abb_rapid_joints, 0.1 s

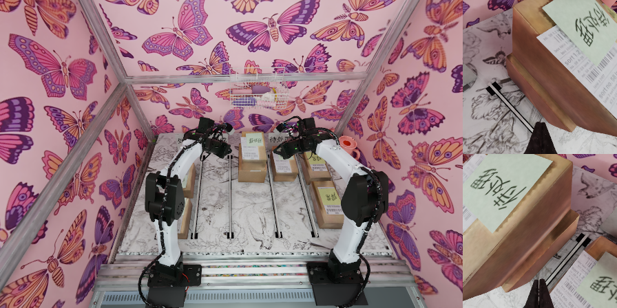R joints 11 111 96 -40 -31 -17, 470 -127 184, 38 60 -71, 67 -71 -24, 0. L joints -15 116 104 -43 30 16, 475 88 187, 34 -62 -70, -71 -66 25, 0. Camera -98 80 887, 62 0 -78, -1 -100 -1
T_ROB_R: MoveAbsJ [11.0,111.0,96.2,-39.8,-30.9,-17.2], vmax, fine, tool0;
T_ROB_R: g_MoveTo 0.0;
T_ROB_L: MoveAbsJ [-15.5,116.2,103.8,-42.5,30.0,16.3], vmax, fine, tool0;
T_ROB_L: g_MoveTo 0.0;

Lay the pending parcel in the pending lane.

T_ROB_R: MoveAbsJ [10.9,110.8,96.0,-40.3,-30.9,-17.2], vmax, fine, tool0;
T_ROB_L: MoveAbsJ [-15.5,116.1,103.6,-42.4,30.0,16.2], vmax, fine, tool0;
